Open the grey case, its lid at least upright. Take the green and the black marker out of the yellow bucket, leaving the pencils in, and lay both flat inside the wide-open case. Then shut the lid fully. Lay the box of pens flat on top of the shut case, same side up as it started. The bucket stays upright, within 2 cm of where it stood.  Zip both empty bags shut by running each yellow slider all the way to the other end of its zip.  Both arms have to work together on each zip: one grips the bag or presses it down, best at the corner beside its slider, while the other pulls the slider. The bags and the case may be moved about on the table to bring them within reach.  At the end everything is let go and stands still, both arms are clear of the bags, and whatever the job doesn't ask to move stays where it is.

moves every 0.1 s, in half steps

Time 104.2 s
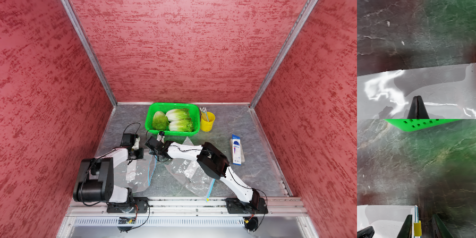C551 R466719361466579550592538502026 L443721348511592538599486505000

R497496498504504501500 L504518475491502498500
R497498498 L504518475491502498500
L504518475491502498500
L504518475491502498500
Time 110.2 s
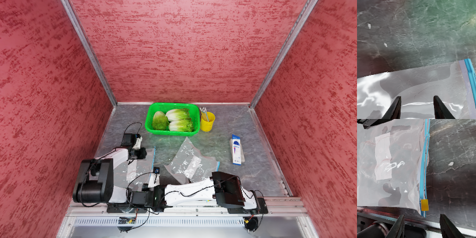C551 R468705299468580550594535505044 L447720347518591537598480501043

R544430548505512497500 L466434440471496510500
R555410562506510499500 L468392447478500505500
R575408583506512499500 L470354471493504502500
R594422600505514494500 L470344474497504500500
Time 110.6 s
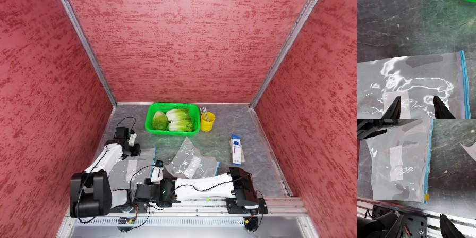C551 R473687302462579549592539507044 L440703345512594533599485506043

R590448602503520492500 L470362486503502500500
R577464592505522494500 L472376503510500500500
R551494564503518492500 L487424500507502501500
R537516547503516492500 L501458493
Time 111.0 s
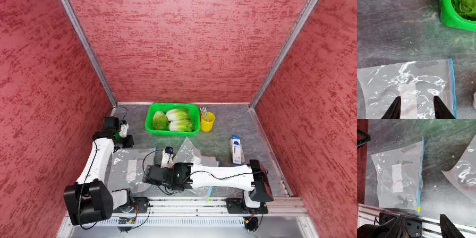C551 R482676311462578551591541504044 L435686347510592538599487507043

R525528536502516491500 L507484485
R521530535502516491500 L506486489
R517524536503516492500 L505484494504504498500
R517524536505516494500 L505482497505504497500
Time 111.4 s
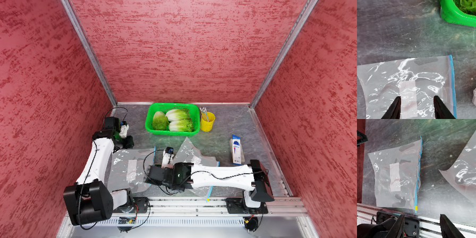C551 R483677311464579550592540504044 L436686346510593536599487507043

R514522531504516495500 L504482498505502497500
R512522527504514495500 L503486500
R506516518502510497500 L503492502
R503516510502506497500 L500496503
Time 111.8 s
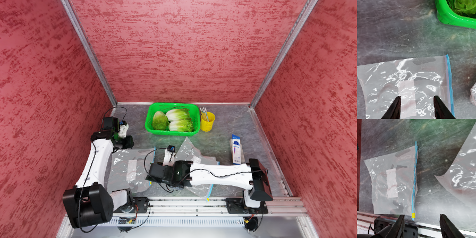C551 R484679314467578553592538500044 L436684345512592538599485505043

R502512504
R499506502
hold
hold
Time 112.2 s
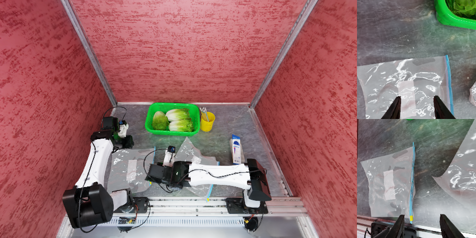C551 R485680315469578554593537499044 L436684346512592538599485505043

hold
hold
hold
hold
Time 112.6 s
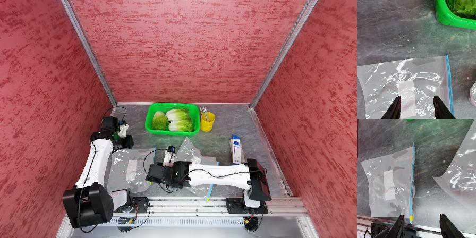C551 R485680315469578554593537499044 L436684346512592538599485505043

hold
hold
hold
hold
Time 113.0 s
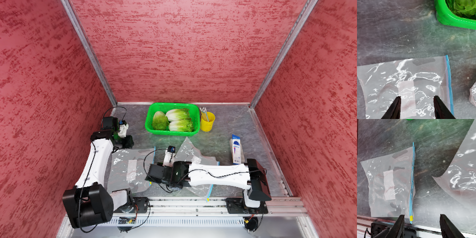C551 R485680315469578554593537499044 L436684346512592538599485505043

hold
hold
hold
hold
